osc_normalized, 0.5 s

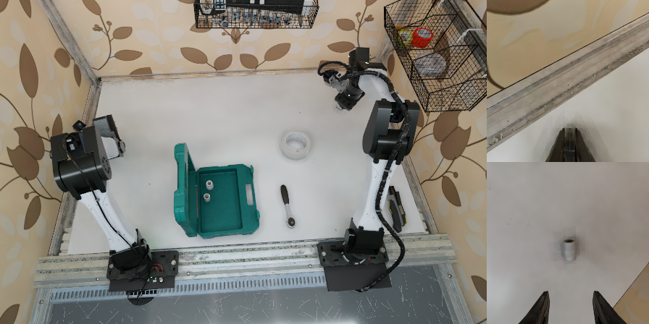R 520 -389 76, 34 -15 -93, 61 -72 34, 39. L 411 513 15, 42 65 -64, 84 -55 -1, 11. Camera -175 31 917, 49 -3 -87, -6 -100 0

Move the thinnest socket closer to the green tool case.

[0.000, 0.000, 0.000, 0.000, 0.000, 0.000, 0.15, 0.015, -0.124, 0.251, -0.020, 0.036, -0.159, 0.87]
